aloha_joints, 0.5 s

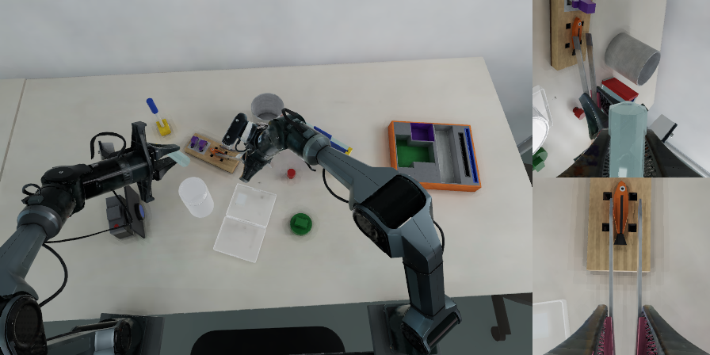R joints 34 127 -94 16 42 -37, 399 23 70, 20 37 -91, 88 -47 0, 24. L joints 11 88 -45 -78 46 -4, 353 181 197, 54 -65 -54, 63 -12 77, 22. Camera 10 -5 860, 39 -1 -92, -5 -100 -1
[0.199, 1.542, -0.783, -1.366, 0.796, -0.070, 0.23, 0.601, 2.214, -1.640, 0.286, 0.739, -0.644, 0.24]

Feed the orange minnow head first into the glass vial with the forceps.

[0.199, 1.542, -0.783, -1.366, 0.796, -0.070, 0.00, 0.602, 2.212, -1.620, 0.293, 0.726, -0.659, 0.19]
